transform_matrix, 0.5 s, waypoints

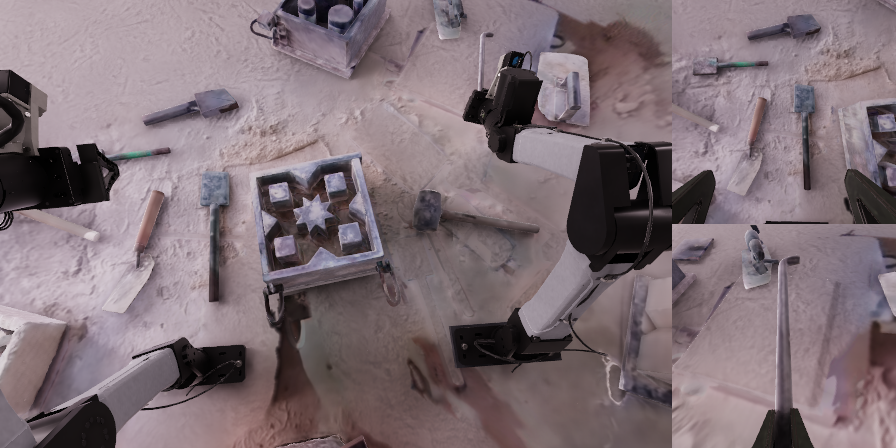R 538 -345 90, 80 -14 -58, -25 -96 -10, 11. L 278 360 348, 49 1 -87, 3 -100 1, 92. Camera 60 26 773, 28 -2 -96, -7 -100 0
right matrix: 0.546 -0.246 0.800 0.538 -0.224 -0.964 -0.144 -0.345 0.807 -0.101 -0.582 0.090; gripper: 0.011
left matrix: 0.869 0.029 0.493 0.278 0.031 -1.000 0.006 0.360 0.493 0.010 -0.870 0.348; gripper: 0.092

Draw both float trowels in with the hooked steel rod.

right matrix: 0.530 -0.206 0.822 0.627 -0.292 -0.955 -0.052 -0.282 0.796 -0.212 -0.566 0.097; gripper: 0.000
left matrix: 0.869 0.029 0.494 0.278 0.030 -1.000 0.006 0.360 0.494 0.010 -0.869 0.349
